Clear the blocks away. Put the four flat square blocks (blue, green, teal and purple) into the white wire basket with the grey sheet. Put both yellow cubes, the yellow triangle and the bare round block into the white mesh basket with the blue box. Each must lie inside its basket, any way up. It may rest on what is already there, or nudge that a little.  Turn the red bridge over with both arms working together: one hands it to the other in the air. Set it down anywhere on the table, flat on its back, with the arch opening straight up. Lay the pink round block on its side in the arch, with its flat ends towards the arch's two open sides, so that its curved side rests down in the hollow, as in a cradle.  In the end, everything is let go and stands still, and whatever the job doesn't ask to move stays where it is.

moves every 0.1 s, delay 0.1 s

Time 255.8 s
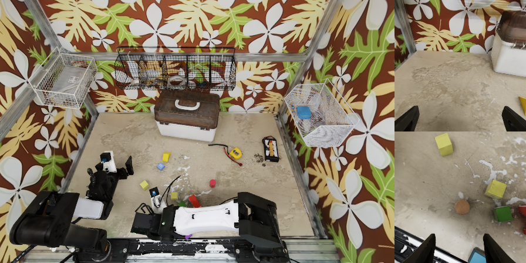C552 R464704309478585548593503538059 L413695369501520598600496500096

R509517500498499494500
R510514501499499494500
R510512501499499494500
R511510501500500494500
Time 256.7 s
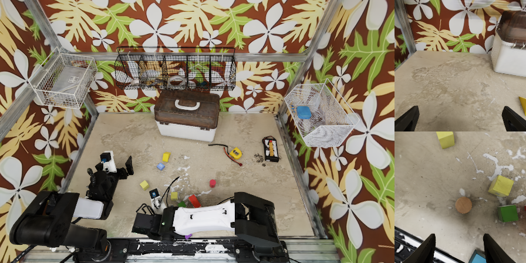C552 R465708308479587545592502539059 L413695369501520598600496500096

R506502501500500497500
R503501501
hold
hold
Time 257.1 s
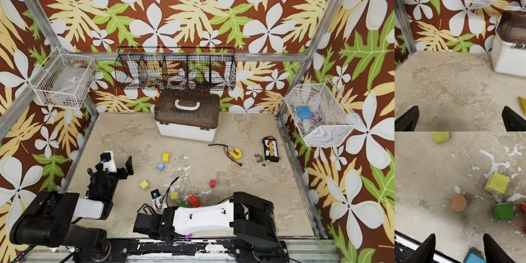C552 R466709308481587545592499539059 L413695369501520598600496500096

hold
R497506506
R494512512500501500500
R490520518500502500500
R486524520
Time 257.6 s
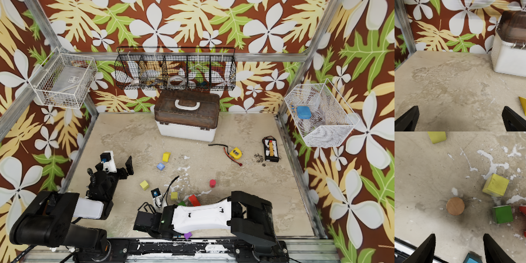C552 R467711311484588545592497538059 L413695369501520598600496500096

R483522517500500503500
R481518514501499505500
R481512510501499506500
R484510508500499505500
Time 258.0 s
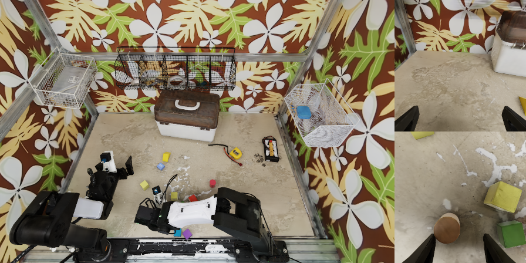C552 R466720316487588546593495537059 L413695369501520598600496500096

R487505505500499505500
R490501502500499504500
R491498500500499504500
R492498499500499503500
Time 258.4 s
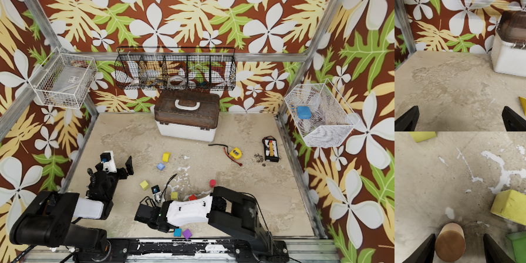C552 R464722318485587546593496537059 L413695369501520598600496500096

R493499499
R494499499
R495499499499500502460
R496499499499500502460
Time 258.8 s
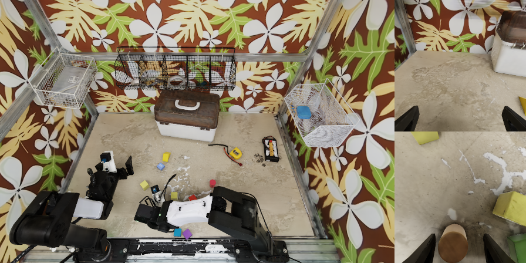C552 R463722318484587546593498537049 L413695369501520598600496500096

R497499499500500501461
R498499500500500501473
R498499501500500501473
R499499501500501500473
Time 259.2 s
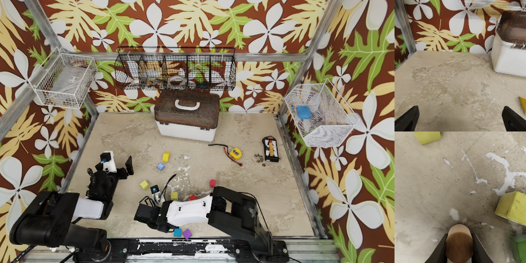C552 R462722318483587546593499538028 L413695369501520598600496500096

R499487500501502500490 L504500500498501501462
R500474500501504500490 L508500501496502501462
R504461504502506500490 L511499501495503502481
R510451506503509500490 L513496503495504502500
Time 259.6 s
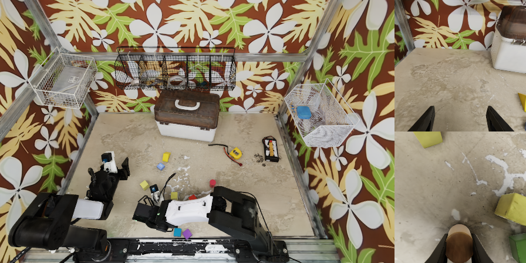C552 R462720318484588545593498536028 L414696368502523597600497499058

R514448507504509500490 L511496504495503502500
R522447512505510501490 L512499504494504503500
R530451517505511500490 L513500503493504503500
R537454520505512499490 L514499503493504503500
